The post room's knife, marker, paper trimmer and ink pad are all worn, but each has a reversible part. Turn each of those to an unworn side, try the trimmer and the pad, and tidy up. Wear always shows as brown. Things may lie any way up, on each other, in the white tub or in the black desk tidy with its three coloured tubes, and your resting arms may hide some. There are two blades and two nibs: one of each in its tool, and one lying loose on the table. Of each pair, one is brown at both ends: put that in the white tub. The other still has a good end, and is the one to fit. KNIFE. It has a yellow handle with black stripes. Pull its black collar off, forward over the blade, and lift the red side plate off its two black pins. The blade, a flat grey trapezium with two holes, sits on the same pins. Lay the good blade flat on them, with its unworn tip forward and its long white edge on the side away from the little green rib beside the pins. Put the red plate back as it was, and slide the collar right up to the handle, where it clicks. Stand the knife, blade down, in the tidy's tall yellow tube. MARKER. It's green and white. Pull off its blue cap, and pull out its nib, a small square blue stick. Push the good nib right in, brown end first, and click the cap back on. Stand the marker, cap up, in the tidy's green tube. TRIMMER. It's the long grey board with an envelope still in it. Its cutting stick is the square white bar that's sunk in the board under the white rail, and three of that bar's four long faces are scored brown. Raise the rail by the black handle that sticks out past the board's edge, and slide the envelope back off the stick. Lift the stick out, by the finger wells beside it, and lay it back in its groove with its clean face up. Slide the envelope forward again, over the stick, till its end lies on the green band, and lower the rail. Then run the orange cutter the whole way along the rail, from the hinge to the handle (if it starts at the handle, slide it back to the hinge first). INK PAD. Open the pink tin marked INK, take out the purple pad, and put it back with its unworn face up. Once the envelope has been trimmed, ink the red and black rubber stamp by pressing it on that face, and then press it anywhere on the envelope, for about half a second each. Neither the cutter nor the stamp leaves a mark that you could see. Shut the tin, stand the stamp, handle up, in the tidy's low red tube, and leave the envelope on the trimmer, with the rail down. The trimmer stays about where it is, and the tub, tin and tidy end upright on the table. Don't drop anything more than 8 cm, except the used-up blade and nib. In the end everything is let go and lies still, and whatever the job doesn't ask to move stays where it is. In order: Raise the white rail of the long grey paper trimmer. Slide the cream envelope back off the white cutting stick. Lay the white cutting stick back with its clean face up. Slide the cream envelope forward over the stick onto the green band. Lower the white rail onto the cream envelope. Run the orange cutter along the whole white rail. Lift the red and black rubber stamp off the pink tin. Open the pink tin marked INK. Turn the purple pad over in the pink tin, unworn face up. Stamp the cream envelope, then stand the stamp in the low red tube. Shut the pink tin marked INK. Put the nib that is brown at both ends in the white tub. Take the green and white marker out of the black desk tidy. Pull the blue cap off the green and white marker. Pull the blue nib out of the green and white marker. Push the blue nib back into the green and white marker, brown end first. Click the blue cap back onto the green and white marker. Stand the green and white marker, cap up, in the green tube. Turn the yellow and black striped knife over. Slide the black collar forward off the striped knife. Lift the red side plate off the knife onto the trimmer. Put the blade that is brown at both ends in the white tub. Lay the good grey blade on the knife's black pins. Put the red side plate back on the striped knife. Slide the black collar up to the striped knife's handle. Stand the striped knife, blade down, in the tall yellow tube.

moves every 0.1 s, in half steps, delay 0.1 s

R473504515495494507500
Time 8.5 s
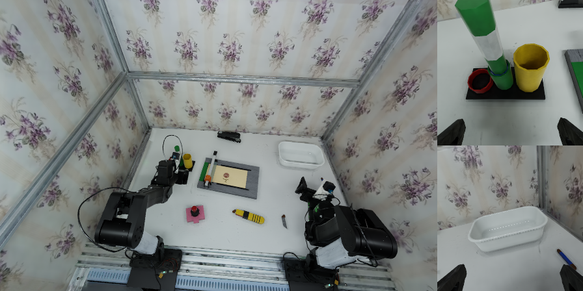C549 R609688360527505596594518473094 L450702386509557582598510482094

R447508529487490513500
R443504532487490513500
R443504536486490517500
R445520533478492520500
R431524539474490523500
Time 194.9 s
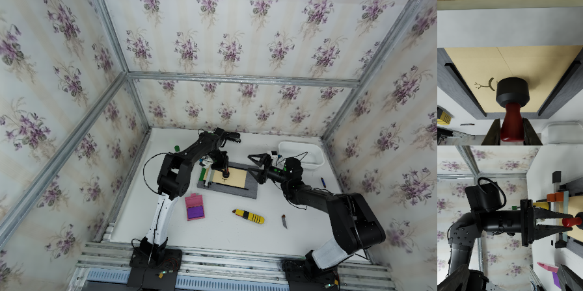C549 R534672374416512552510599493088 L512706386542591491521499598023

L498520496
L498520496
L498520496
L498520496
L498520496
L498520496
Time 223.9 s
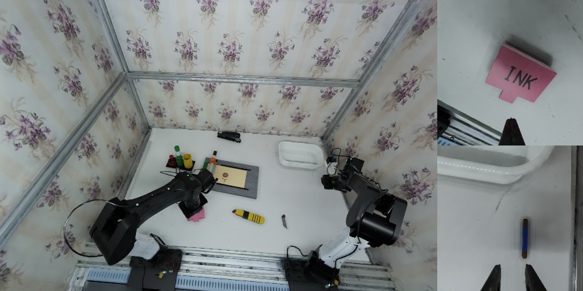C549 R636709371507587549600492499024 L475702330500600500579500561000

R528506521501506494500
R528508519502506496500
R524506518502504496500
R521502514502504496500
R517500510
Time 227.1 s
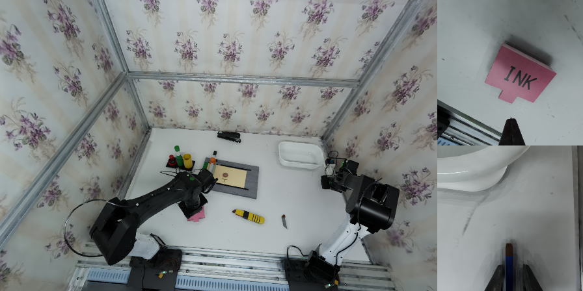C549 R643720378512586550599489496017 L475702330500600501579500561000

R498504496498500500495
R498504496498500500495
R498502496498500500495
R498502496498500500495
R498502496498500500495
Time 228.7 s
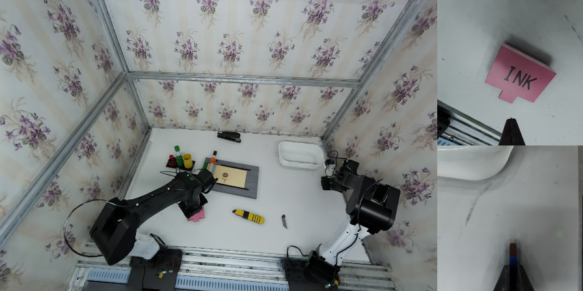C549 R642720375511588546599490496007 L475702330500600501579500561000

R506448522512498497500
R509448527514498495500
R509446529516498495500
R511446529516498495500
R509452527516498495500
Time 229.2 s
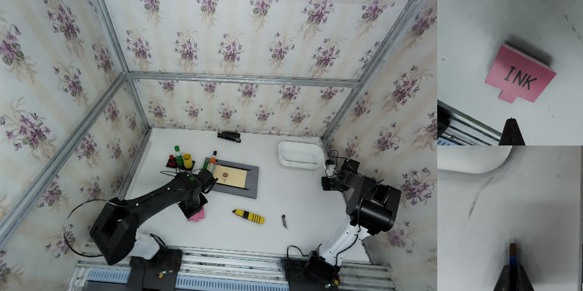C549 R641719374510589544599490496007 L475702330500600501579500561000

R506466522512498497500
R499488512506498499500
R497500506
R496502504
R498502504
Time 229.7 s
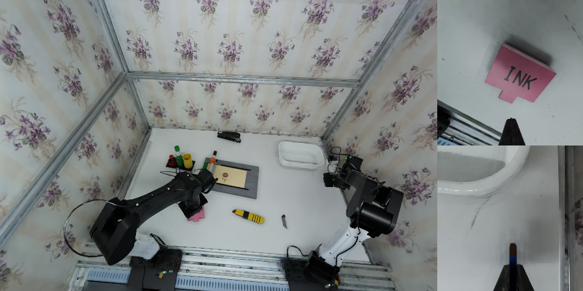C549 R643713376512586549599488496007 L475702330500600501579500561000

R498502502
hold
R500504500
R500504500
R500504498
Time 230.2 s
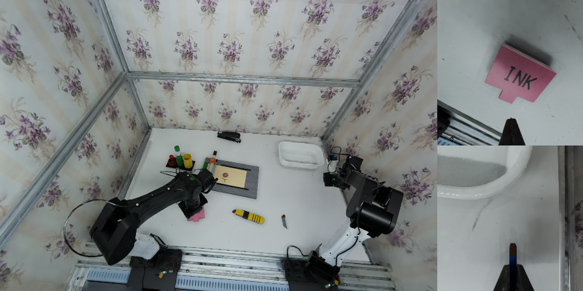C549 R642713377512586550599488496007 L475702330500600501579500561000

R500504498
R500504498
R500504498
R500470498
R500436498
R498398502
R494368505
R485396511500500504500
R475440514495500509500
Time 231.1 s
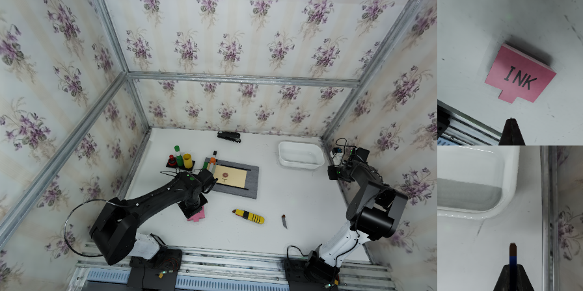C549 R644698381513584552599487496007 L475702330500600501579500561000

R467488517489502511500
R466512525487502513500
R471524535489502513500
R475528537489504513500
R478524538491504511500
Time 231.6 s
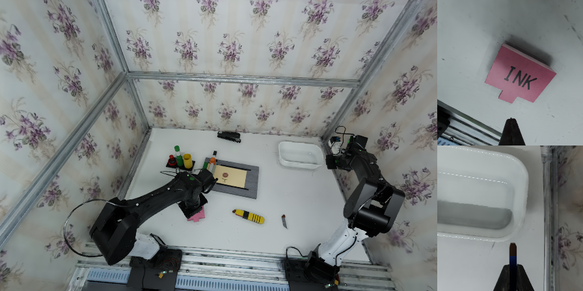C549 R638691389509584553600490498007 L475702330500600501579500561000

R478518542493504511500
R478516546493504509500
R478518546493504509500
R478520544491504511500
R478522542491504511500
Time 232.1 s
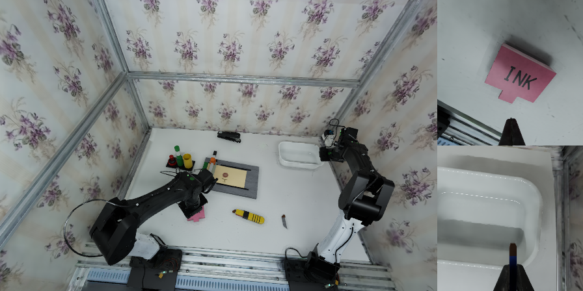C549 R634690400506584554600495498007 L475702330500600501579500561000

R481540536491504509500
R484556526491504509500
R489558511491504507500
R499556506492504505500
R502546504
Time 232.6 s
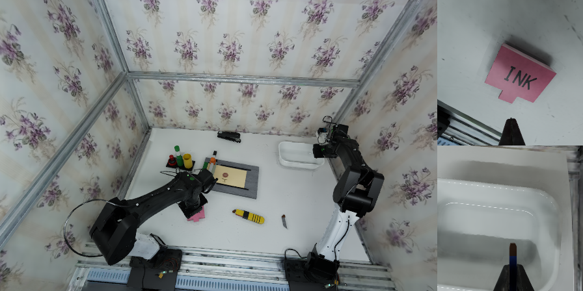C549 R630695407502586551600499498007 L475702330500600501579500561000

R504548502
R502554498
R502554496494502503500
R502552498494502503500
R502552498494502503500
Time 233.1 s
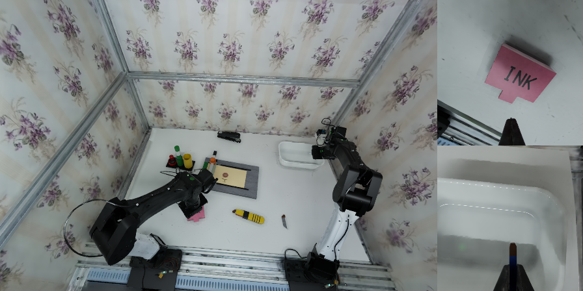C549 R630699408503585552600499497007 L475702330500600501579500561000

R502552496494502503500
R501550494494502503500
R501544494494502503500
R502538496494502501500
R501534494494502501500
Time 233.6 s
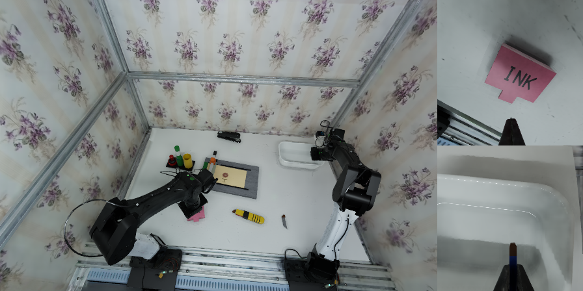C549 R630702408503585553600499497007 L475702330500600501579500561000

R499534492492502503500
R499534492492502503500
R499534492492502503500
R499530492492500501500
R499520494
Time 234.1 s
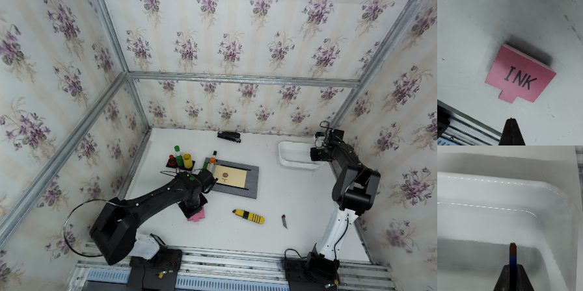C549 R630704408502586552600499497007 L475702330500600501579500561000

R502508496
hold
hold
hold
R502500498500500500527
R502500498500500500527
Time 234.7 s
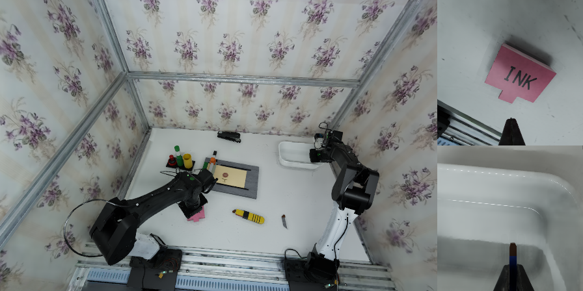C549 R630706407502586550600500497012 L475702330500600501579500561000

R502500498500500500515
hold
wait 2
R502480500
R502462500
R502446500
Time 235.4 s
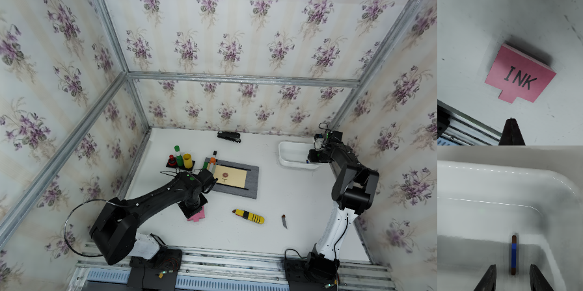C549 R630707407502587549600500497033 L475702330500600501579500561000

R502428504
R504436504
R502450502
R502462500
R502462502
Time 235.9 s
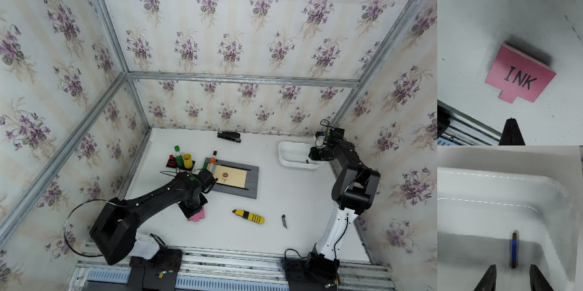C549 R630703407501588548600501497033 L475702330500600501579500561000

R505460506508500497500
R505458508508500497500
R505460508508500497500
R503464506508500497500
R502476502
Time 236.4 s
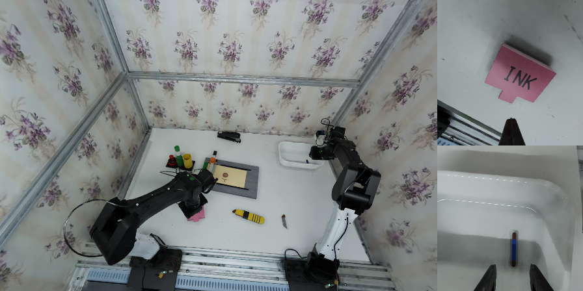C549 R630700407501587549600500497033 L475702330500600501579500561000

R500490500
hold
R500508500
R500508500
R500508500
R500508500
R500508500
R500508500
R500508500
R500508500
R500508500
R500508500 L490496525512506503540
R500508500 L481490550527514505540
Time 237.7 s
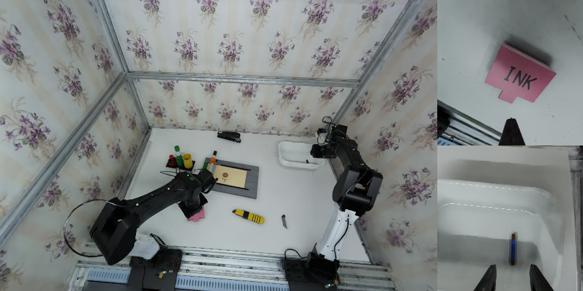C549 R630697407502586551600499497033 L475702330500600501579499561007

R500508500 L473484573539520510530
R500508500 L468480585547524512505
R498508500 L464480590550526515500
R498508500 L462482590550528517500
R500508500 L462482590550528517500
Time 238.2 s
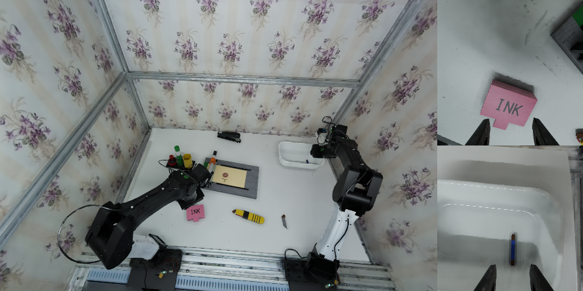C549 R630697407502586551600499497033 L470699342496597522585491553044

R500508498 L465478594552530517500
R500508498 L467474598554530517500
R498508498 L471470599556530517500
R500506498 L473468601556530517500
R500506500 L476464603558530517500
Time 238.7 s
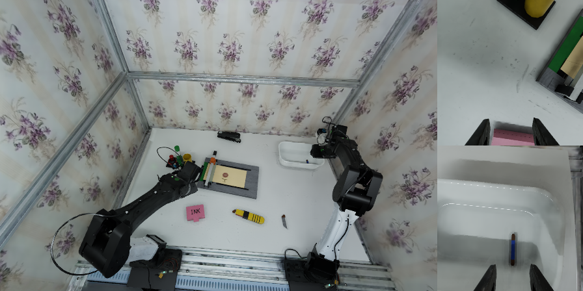C549 R630697407502586551600499497033 L462698357493587548592488536044

L478460605560530516500
L480456606562530516500
L480450606564530514500
L484444608564532514500
L488444608564534514500
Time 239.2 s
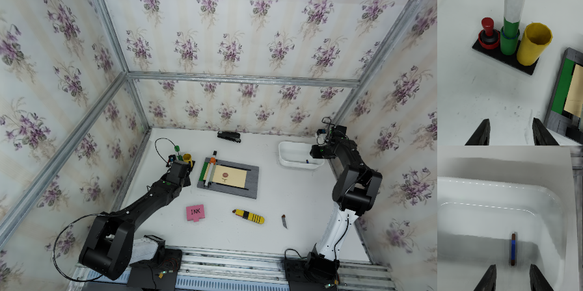C549 R630698407502586550600500497033 L454696373493570571597489520044

L494446605562536514500
L503450578551530509500
L507444570549528507500
L508442564549526507500
L502450562545524508500
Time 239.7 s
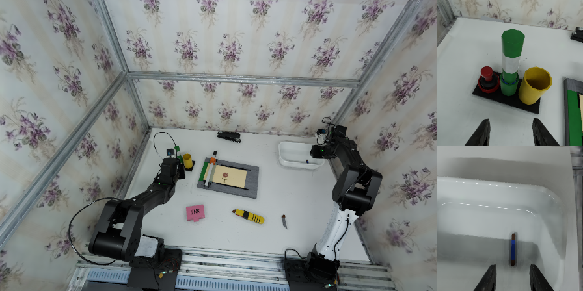C549 R630698407502586550600500497033 L449693388499551586600494505044

L506460544537520507500
L510456537535520505500
L511456533534518503500
L507462531530516503500
L506466526526514504500
